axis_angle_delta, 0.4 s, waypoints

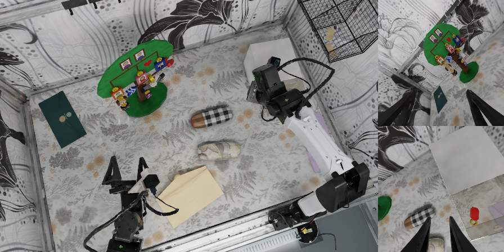R 422 -276 197, 53 -16 -83, -48 -86 -15, 35. L 307 194 264, 98 -18 -1, -13 -69 -72, 91. Camera 116 69 1112, 27 -9 -96, -31 -95 0

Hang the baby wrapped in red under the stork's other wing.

right position: -3.6 -4.5 -0.7; rotation: 0.23 0.91 -0.36 17.7; gripper: 3.5
left rotation: -0.11 0.98 0.14 0.1; gripper: 9.2
